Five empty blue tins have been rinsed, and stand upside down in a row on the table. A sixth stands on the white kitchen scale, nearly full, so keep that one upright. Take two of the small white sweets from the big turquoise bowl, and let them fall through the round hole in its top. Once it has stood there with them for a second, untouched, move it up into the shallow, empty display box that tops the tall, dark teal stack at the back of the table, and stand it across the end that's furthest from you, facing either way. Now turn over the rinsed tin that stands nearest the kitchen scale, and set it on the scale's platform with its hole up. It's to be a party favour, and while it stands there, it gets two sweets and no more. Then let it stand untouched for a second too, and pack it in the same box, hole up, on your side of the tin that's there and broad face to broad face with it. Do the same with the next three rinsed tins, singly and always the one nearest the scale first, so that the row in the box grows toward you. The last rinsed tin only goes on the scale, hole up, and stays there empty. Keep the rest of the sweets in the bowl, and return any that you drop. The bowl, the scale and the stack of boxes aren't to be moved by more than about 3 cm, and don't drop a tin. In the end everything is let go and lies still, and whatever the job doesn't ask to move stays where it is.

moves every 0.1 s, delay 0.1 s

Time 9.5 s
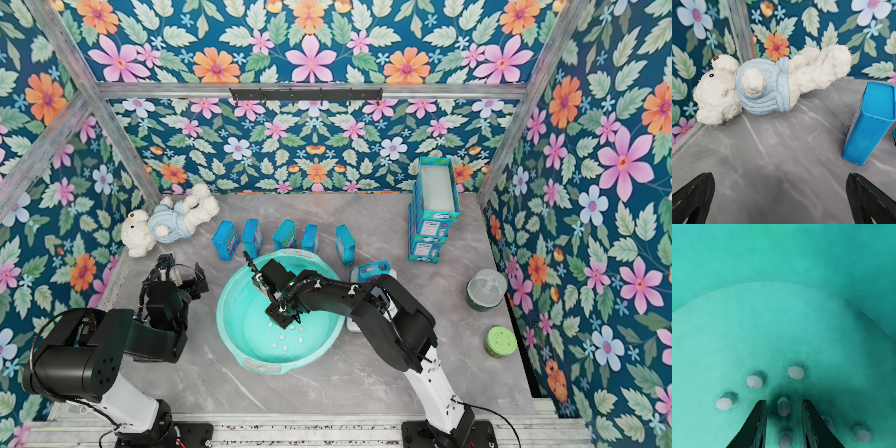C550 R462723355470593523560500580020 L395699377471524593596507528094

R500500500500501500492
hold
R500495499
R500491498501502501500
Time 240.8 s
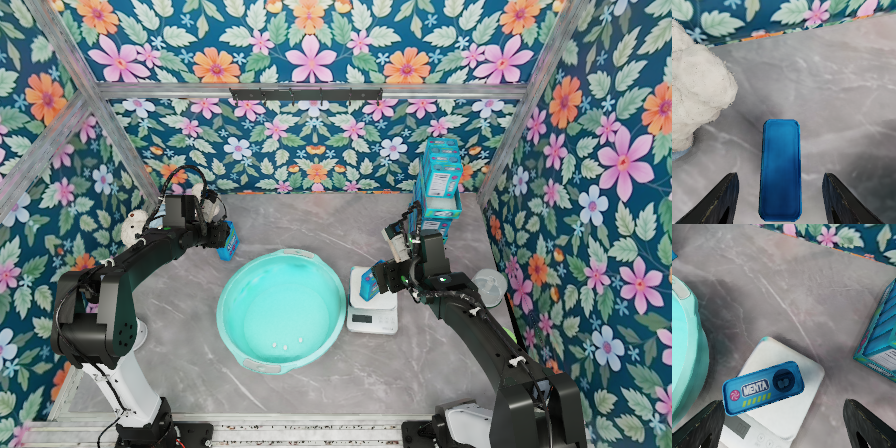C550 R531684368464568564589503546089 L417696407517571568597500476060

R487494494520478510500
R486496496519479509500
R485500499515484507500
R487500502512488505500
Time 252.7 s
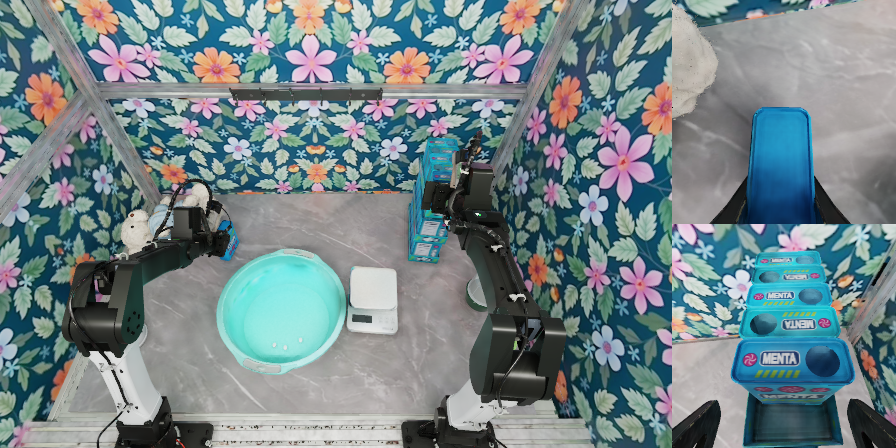C550 R568654405503550586600505493092 L417708408517571568597500476033

R488486463498493515500 L500506499499500500492
R489493467497494514500 L500506499499500500492
R484496463496493516500 L500502499500500500490
R479497462496492517500 L500497499501500500490
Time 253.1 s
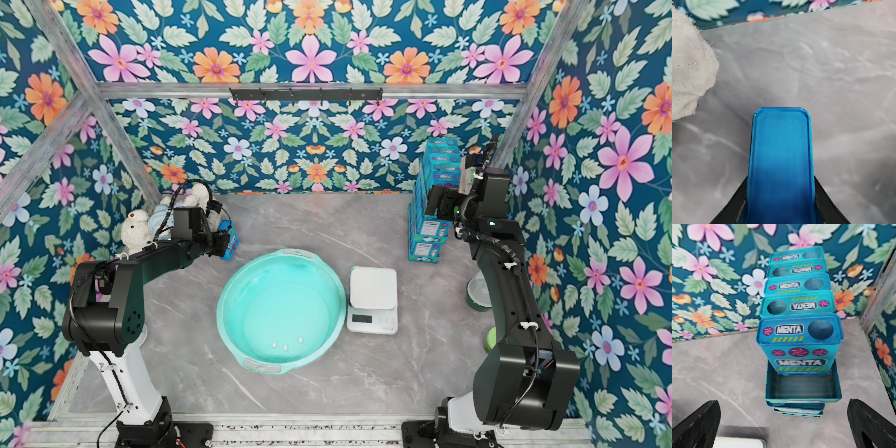C550 R565651395493552585598518497093 L417707409517570569597501476033

R481499467497493515500 L500496498
R478499465497493516500 L500482499503500498490
R476498464497492517500 L500468500505499497490
R479498469497493515500 L501465500505500496490
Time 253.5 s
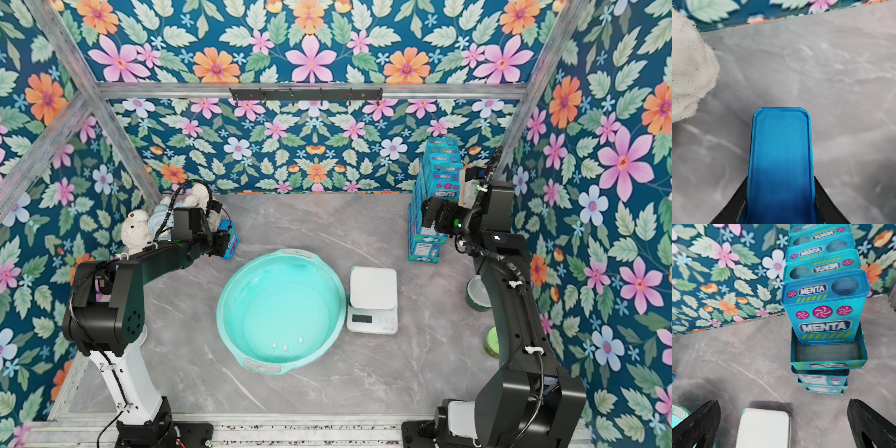C550 R559653386480554582595532502093 L417707409517570570597501476033

R477497469497493515500 L501451499506498491490
R473499469497493516500 L502440499507497486490
R475501470497493515500 L501440500507497486490
R471501468497492517500 L504436496506497482490
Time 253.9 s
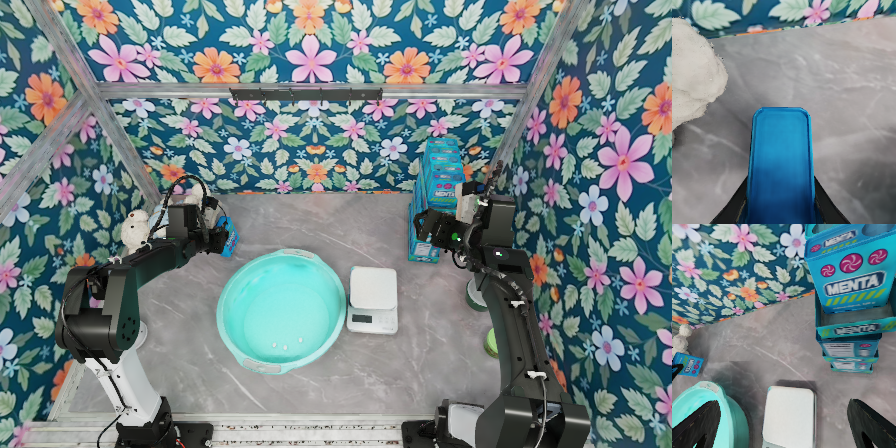C550 R553655377468554578589546505093 L417701408521567571597494477033

R468499467497491518500 L508434491504496479490
R471498472498492516500 L509442490503497481490
R470497473498492516500 L514443485503497479490
R468498472498492517500 L518446480503497478490
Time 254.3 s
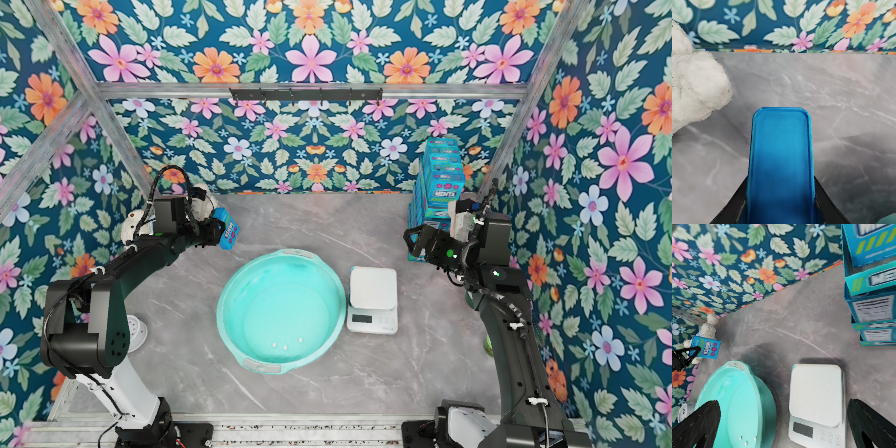C550 R545658368456552573580559506093 L419689406528563573596479481033

R471498475499492515500 L517453479502497480490
R469496475499492516473 L521458473501497479490
R468494476500492517473 L523463469500497477490
R471493479501493515485 L521469472500498480490
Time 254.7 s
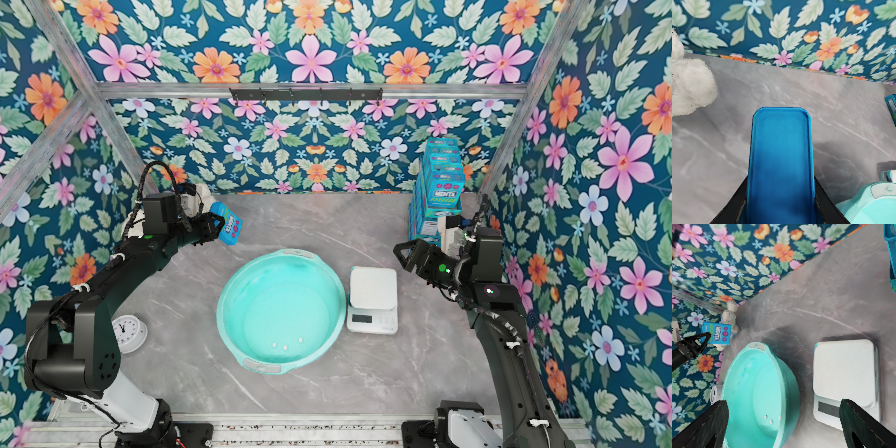C550 R536662360444549567570571507074 L422679400536556575591461485033

R470494478500493516500 L525467471502498478490
R468493479501493518500 L527464471503497477490
R472493481501493516500 L524467474503497480490
R470493481501493517500 L525464474504497479490
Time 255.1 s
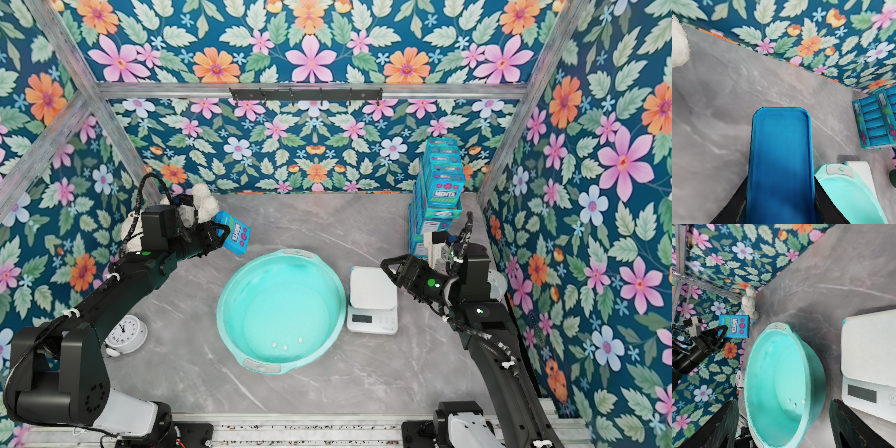C550 R526666352432543559557582506066 L430676388544551573581442491033

R468490482501493518500 L525464473505496477490
R471490484501494516500 L522469475505496479490
R470490484501494517500 L524469474505496478490
R468489486502495518500 L524468474505495477490
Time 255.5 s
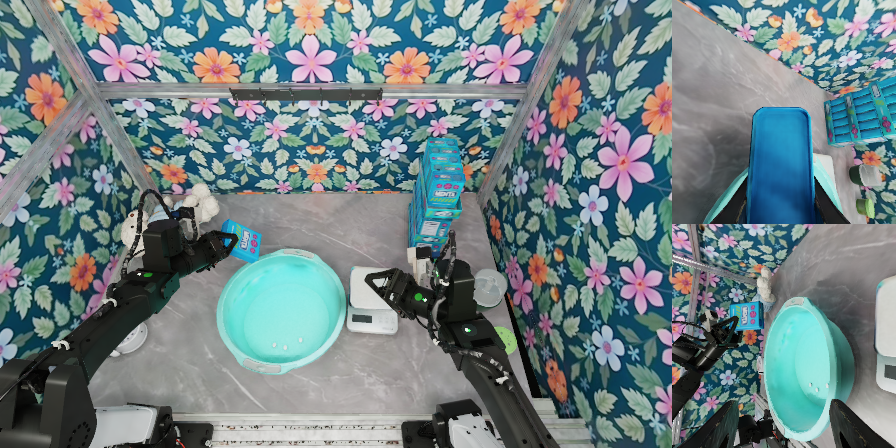C550 R517669346423535553544590505066 L438672380551543575569428494033

R472489488502495516500 L520471477505495480490
R471488491502496517500 L520471476505494479490
R469485494503497519500 L520472475505492477490
R472487495503498517500 L516475478505493479490
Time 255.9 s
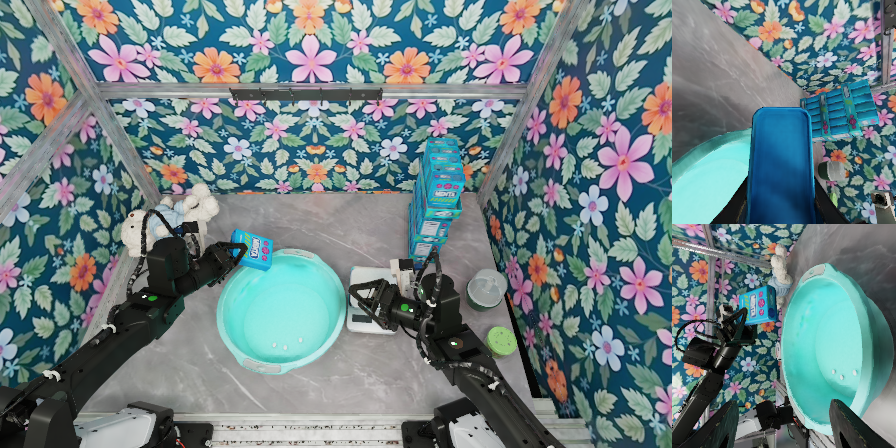C550 R507671341415527546531595503066 L445671371555536575557418497033

R470487499502498518500 L517476477505492478490
R468481505503499520500 L517475477505491476490
R471480505504499518500 L513476480505491479490
R473478507504499517500 L514477478505491477490
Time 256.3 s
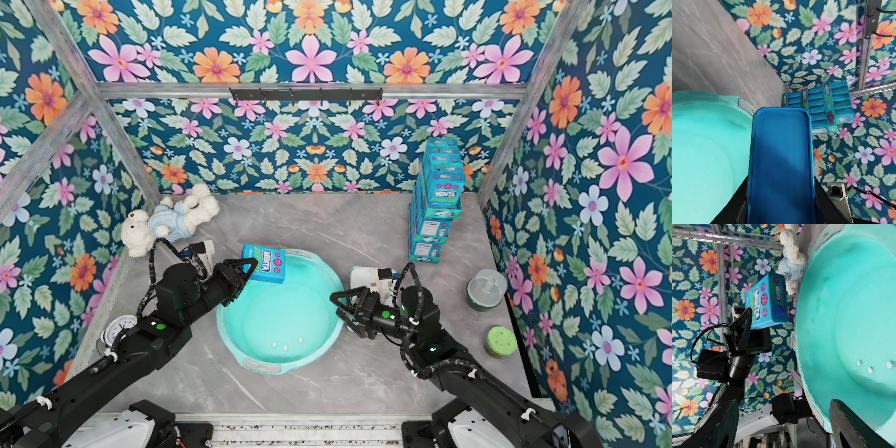C550 R496675338410518539519598497066 L453672361559527576542409500033

R477472509506500517500 L512477481505490476490
R479474509507500515500 L509481482505490477490
R484475508507501512500 L508480485505491478490
R490472507508502510500 L503477491505490480490
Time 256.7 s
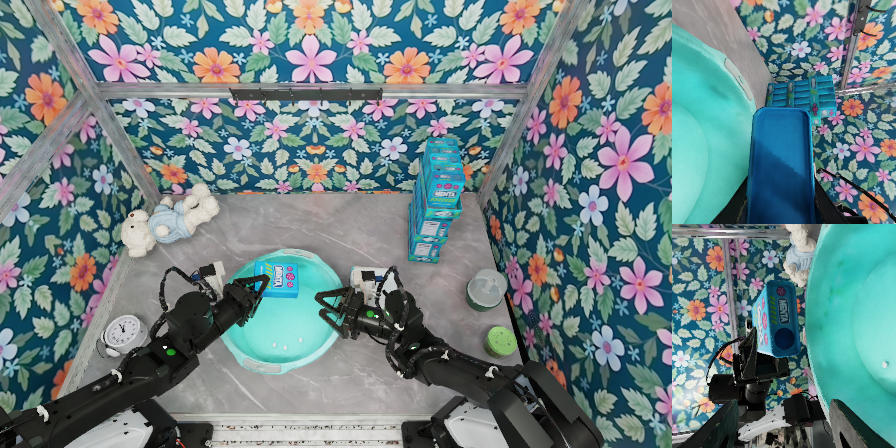C550 R488676339407511536509599494066 L460674352560519578527404503033

R493473507508502509500 L502476493506490481490
R494476507507501507500 L501477494505492483490
R495479507507501506500 L499481496504493486490
R495479506507501505500 L498482497504493488490
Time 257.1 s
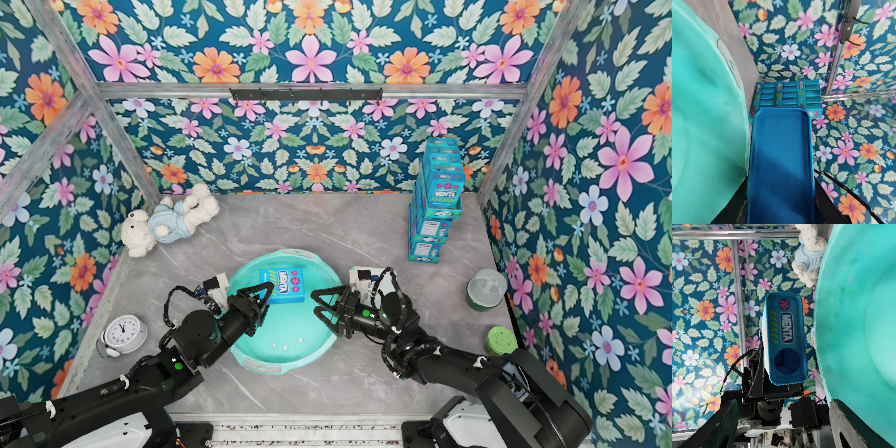C550 R486675340407506537504600495066 L463674348558512581515401503033

R496478505507501505500 L499483497504494489490
R497479505506501505500 L500485496504495489490
R498480505506501504500 L499486496503495490490
R498481505506501504500 L499486497503496490490
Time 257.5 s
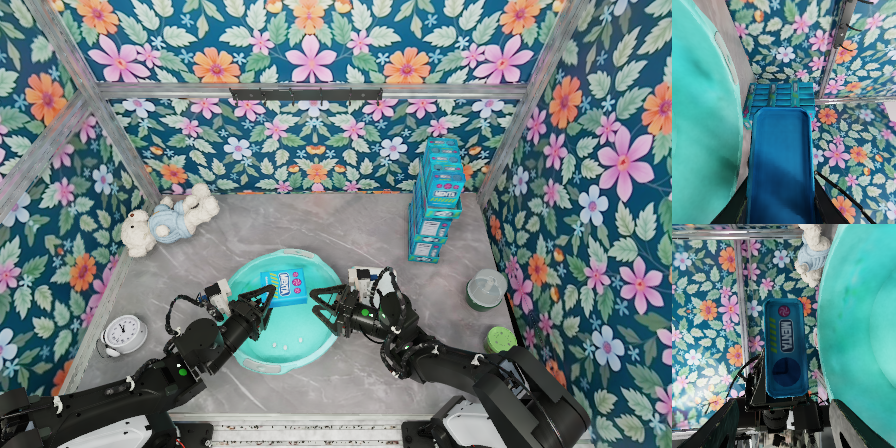C550 R486674340407505537503600495066 L465674346556508582509400503033

R498482505506501503500 L497484499503496491490
R498484504506501503500 L496485501503497493490
R499490502504501502500 L496485501503497494490
R500496501 L497486500503498495490
